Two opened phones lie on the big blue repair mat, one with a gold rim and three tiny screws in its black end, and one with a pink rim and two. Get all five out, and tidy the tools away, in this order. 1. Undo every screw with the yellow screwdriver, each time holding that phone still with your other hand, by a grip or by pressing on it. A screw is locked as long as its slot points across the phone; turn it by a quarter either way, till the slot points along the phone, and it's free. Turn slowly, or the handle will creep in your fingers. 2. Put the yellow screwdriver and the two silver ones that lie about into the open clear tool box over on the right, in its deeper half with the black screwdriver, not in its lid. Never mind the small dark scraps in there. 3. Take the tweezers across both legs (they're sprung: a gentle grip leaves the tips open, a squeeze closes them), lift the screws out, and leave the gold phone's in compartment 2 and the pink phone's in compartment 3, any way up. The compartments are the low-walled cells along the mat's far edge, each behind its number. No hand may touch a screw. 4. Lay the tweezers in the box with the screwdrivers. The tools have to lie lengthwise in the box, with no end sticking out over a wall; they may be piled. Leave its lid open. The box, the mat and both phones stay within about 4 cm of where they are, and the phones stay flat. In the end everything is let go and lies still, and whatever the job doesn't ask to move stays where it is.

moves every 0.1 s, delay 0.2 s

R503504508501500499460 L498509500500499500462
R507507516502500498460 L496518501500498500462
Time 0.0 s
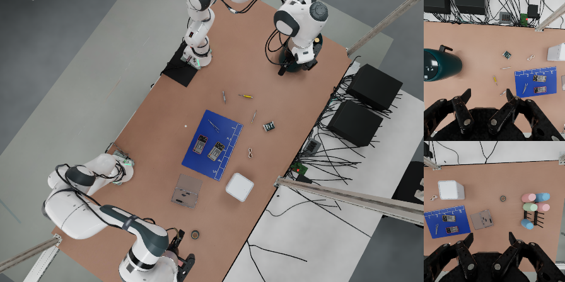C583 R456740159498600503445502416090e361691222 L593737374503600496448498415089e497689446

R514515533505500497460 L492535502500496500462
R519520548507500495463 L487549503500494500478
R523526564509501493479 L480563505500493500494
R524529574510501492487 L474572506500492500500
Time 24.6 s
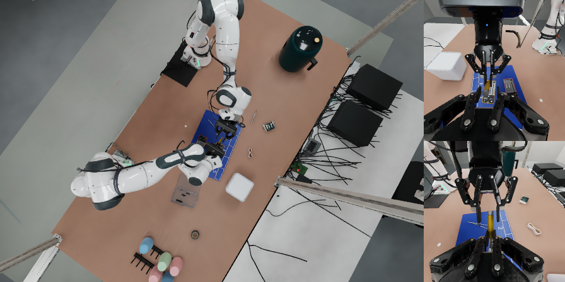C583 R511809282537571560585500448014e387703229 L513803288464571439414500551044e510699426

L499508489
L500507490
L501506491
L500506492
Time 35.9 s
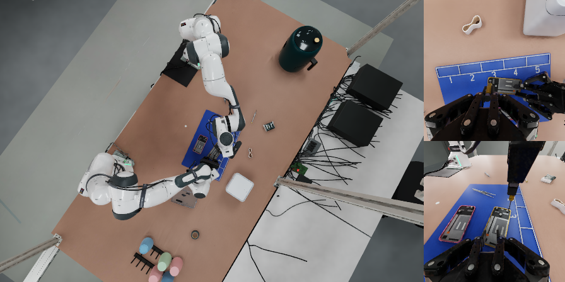C583 R501850266521570568595501470030e402721214 L520834283501600500448500415015e495722392

R502507497 L498502503
R502507497 L498502503
R502507497 L498502503
R503508497 L498502503
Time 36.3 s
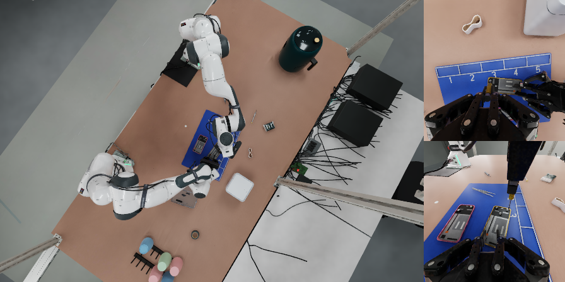C583 R501851266521570568595501470030e403722214 L520834283501600500448500415015e495722392

R503507497 L498502503
R503506497 L498501502
R503505497 L498499501
R502504497 L498498501
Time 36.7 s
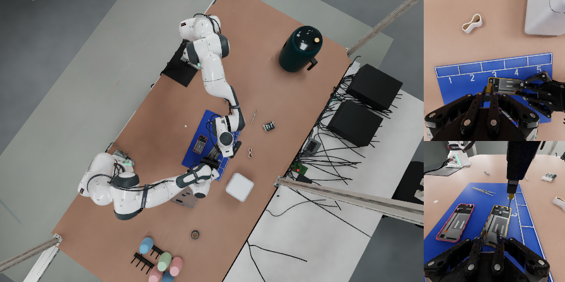C583 R501852266521570568595501470030e403723214 L520835283501600500448500415015e495722392

R502504497 L498498501
R501504498 L498498501
R501504498 L498498501
R500504498 L498498501
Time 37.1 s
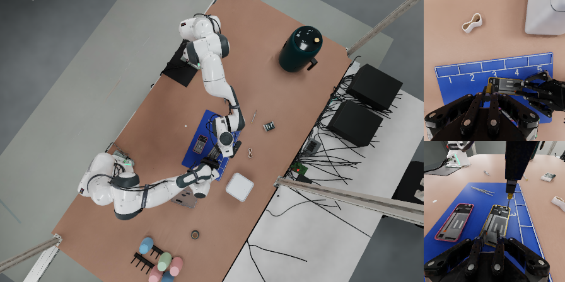C583 R501852265522570568595500469030e403723214 L520835283501600500448500415015e495722392

R500504499 L498498501
R500504499 L498498501
R500504499 L498498501
R500504498 L499498501
R500504499 L499498501
R500504499 L500498501
R500504499 L500498501
R500504499 L500498501
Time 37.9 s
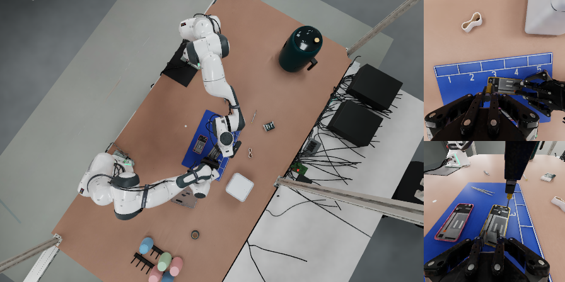C583 R501852265522570568595500469030e403723214 L519836283500600500448500414015e495722392

R500504499
R500504499 L500499501
R500504499
R500504499
R500504499 L500500501
R500504499
R500504499 L500501501
R500504499
R500504499 L500502501
R500504499
R500504499
R500504499
R500504499
R500504499
R500504499
R500504499
R500504499
R500504499
R500504499
R500504499
R500504499
R500504499
R500504499
R500504499
R500504499 Le500501499
R500504499 L499500500500503500490e500501499
R500504499 L500500500501506500490e500501499
R500504499 L500500500501511500490e500501499
R500504499 L500500500501515500490e500501499
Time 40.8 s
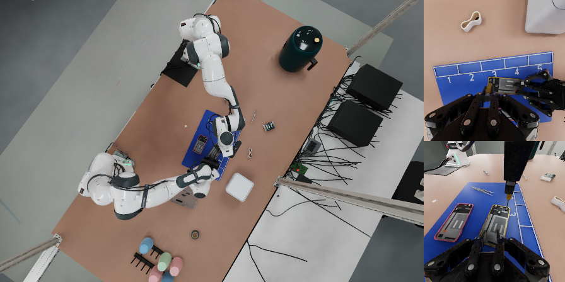C583 R501852265522570568595500469030e403723214 L519836283500600500447500415015e495722392

R500504499 L500500500501519500490e500501499
R500504499 L500500500501522500490e500501499
R500504499 L500500500501525500490e500501499
R500504499 L500500500501527500490e500501499
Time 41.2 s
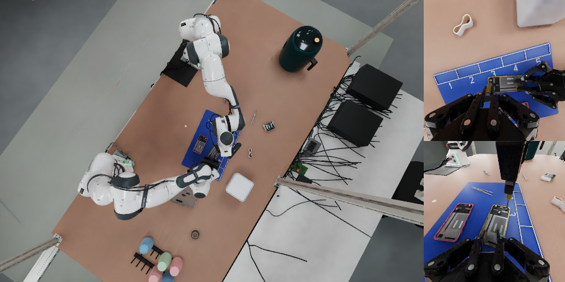C583 R501852265522570568595500469030e403723214 L519836283500600500434500425015e495722392

R500504499 L501501500501530500490e500501499
R500504499 L501501500501532499490e500501499
R500504499 L501501500501533499490e500501499
R500504499 L501501500501534499490e500501499
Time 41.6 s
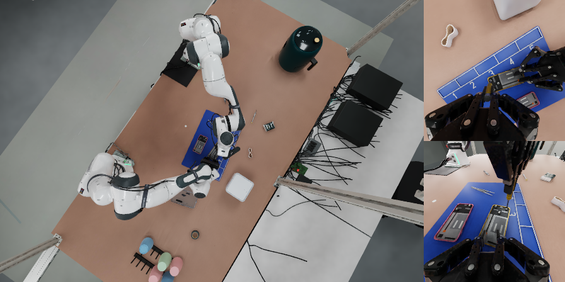C583 R501852265522570568595500469030e403723214 L520836283500600500415500448015e495722392

R500504499 L501501500501535499490e500501499
R500504499 L501501500501536499490e500501499
R500504499 L501500500501536499490e500501499
R500504499 L501500499501535499490e500501499
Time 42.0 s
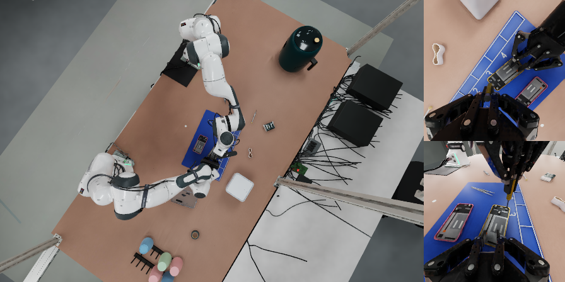C583 R501852265522570568595500469030e403723214 L520836283500600501402500482015e495722392

R500504499 L501500499501534499490e500501499
R500504499 L501500499501533499490e500501499
R500504499 L501500499501531499490e500501499
R500504499 L501500499501529499490e500501499
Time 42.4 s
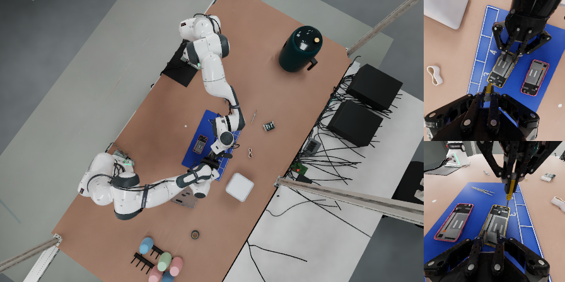C583 R501852265522570568595500469030e403723214 L520836283500600501402500520015e495722392

R500504499 L501500499501527499490e500501499
R500504499 L501500500500524499490e500501499
R500504499 L501500500500521499490e500501500
R500504499 L501500500500518499490e500501500
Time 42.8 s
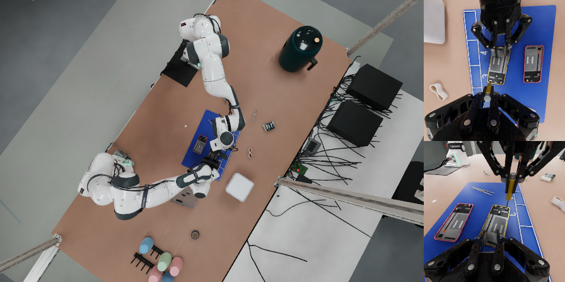C583 R501852265522570568595500469030e403723214 L520836283501600501413500548015e495722392

R500504499 L501500500501514499490e500501500
R500504499 L501500500501509499490e500501500
R500504499 L501500500501505499490e500501500
R500504499
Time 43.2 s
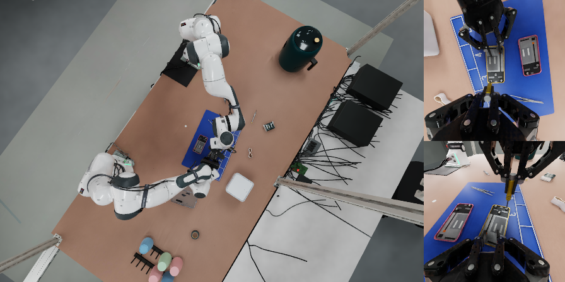C583 R501852265522570568595500469030e403723214 L520836283501600500423500564015e495722392

R500504499
R500504499
R500504499
R500504499
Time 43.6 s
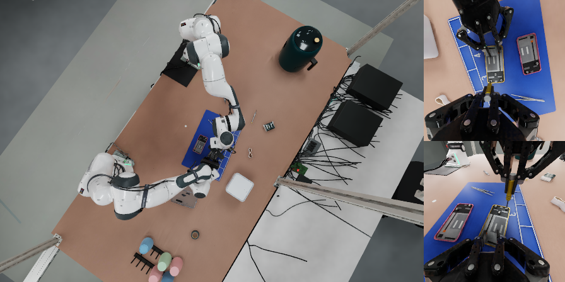C583 R501852265522570568595500469030e403723214 L520836283501600500425500566015e495722392

R500504499
R500504499
R500504499
R500504499
R500504499
R500504499
R500504499
R500504499
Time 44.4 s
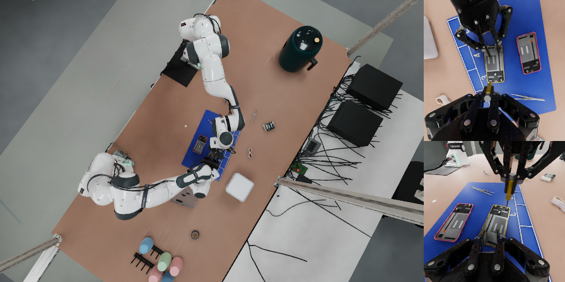C583 R501852265522570568595500469030e403723214 L520836283502600501425501567015e495722392

R500504499
R500504499
R500504499
R500504499
R500504499 L500499499
R500504499 L500497499
R500504499 L500494499
R500504499 L500492500
R500504499 L500490500
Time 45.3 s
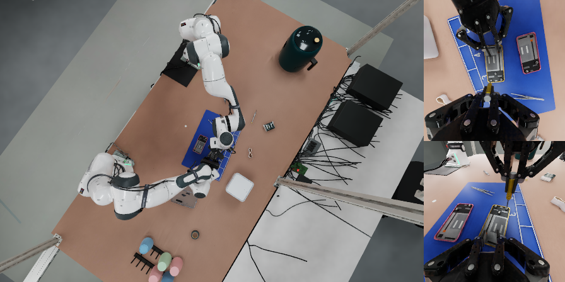C583 R501852265522570568595500469030e403723214 L520835283502600501425500566015e495722392

R500504499 L500489501
R500504499 L500488502
R500504499 L500487503
R500504499 L499486503
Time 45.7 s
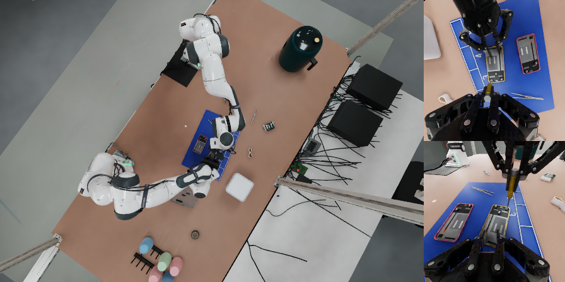C583 R501852265522570568595500469030e403723214 L521834282502600501425500566015e495722392

R500504499 L499485504
R500504499 L499486504
R500504499 L499486505
R500504499 L497489506500505500490
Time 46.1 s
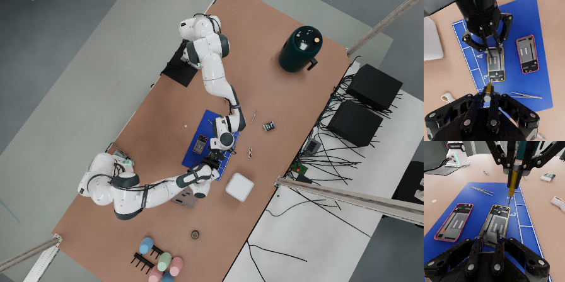C583 R501852265522570568595500469030e403723214 L521831282502600501425501566015e495722392

R500504499 L496491507500511500490
R500504499 L493493509500523501490
R500504499 L491494511500533501490
R500504499 L490494514501543502490
